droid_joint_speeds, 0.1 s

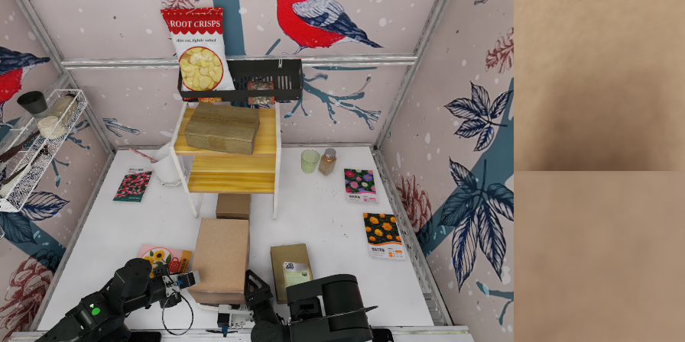R joints 93 110 13 79 69 -71, 147 -31 92, 92 38 -11, 12 0 99, 50. L joints -41 25 9 -18 10 37, 154 128 100, 49 -68 -55, -86 -29 -42, 0. Camera -128 -56 876, 65 0 -76, -1 -100 -1

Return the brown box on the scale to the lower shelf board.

[0.02, -0.05, -0.03, 0.31, -0.04, -0.34, 0.44, -0.08, -0.11, 0.08, -0.11, -0.09, -0.03, 1.00]
